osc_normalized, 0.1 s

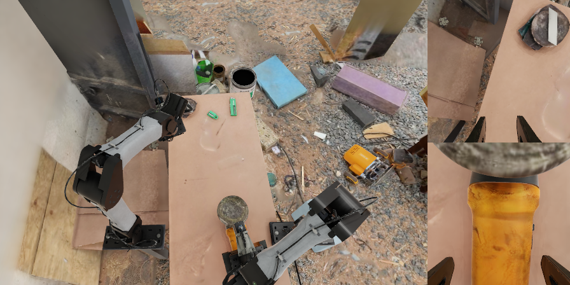R -58 -78 56, 44 14 -89, 27 -96 -2, 91. L 369 168 120, 47 13 -87, 36 -93 6, 33. Camera -167 -8 967, 49 1 -87, -2 -100 -2

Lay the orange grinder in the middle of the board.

[0.002, 0.000, -0.019, -0.001, -0.001, 0.004, -1.00, 0.000, 0.000, 0.000, 0.000, 0.000, 0.000, 0.26]
